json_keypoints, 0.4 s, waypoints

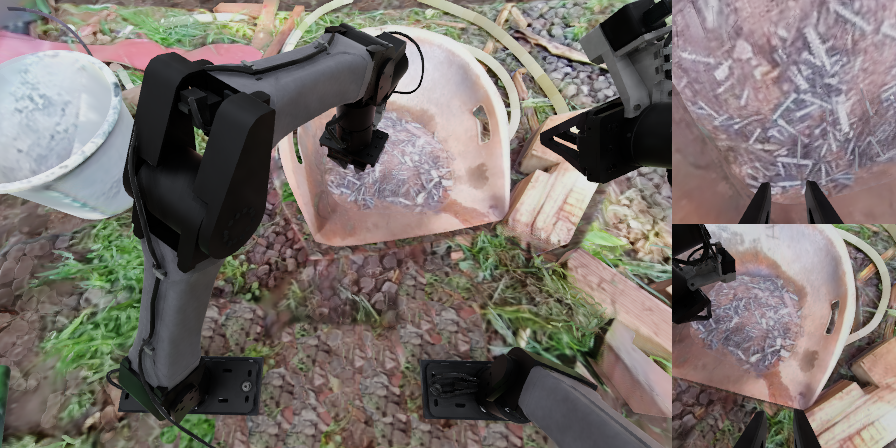R 298 -259 275, 60 28 -75, 41 -91 -1, 19. L 382 -19 70, 3 -1 -100, -43 -90 -1, 25. Camera 53 0 590, 37 2 -93, 2 -100 -2
{"right": {"points": [226.4, -292.5, 364.9, 290.0, -240.8, 275.1, 306.2, -276.5, 274.6]}, "left": {"points": [378.6, -18.2, 189.5, 372.8, -39.2, 69.4, 391.9, 1.4, 69.8]}}

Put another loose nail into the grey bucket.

{"right": {"points": [226.6, -292.5, 365.0, 290.0, -240.6, 275.1, 306.4, -276.8, 274.6]}, "left": {"points": [380.2, -27.2, 155.0, 373.0, -49.9, 35.2, 393.0, -9.1, 34.9]}}
